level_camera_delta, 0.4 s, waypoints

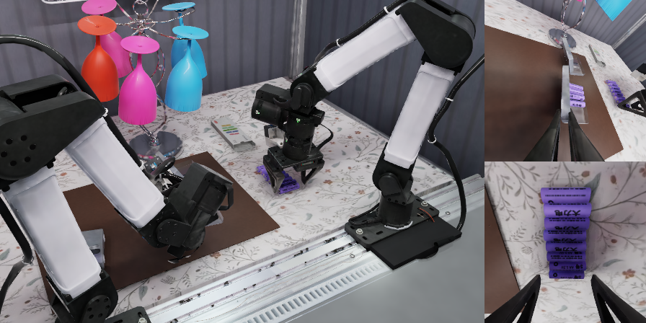R 103 597 853, -8 99 15, 90 0 44, 70. L -111 560 718, -14 44 89, 86 -40 33, 10. Camera 621, 0 54 84, 100 0 0

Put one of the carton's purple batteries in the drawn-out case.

R500502500500501499495 L500500500500501501495
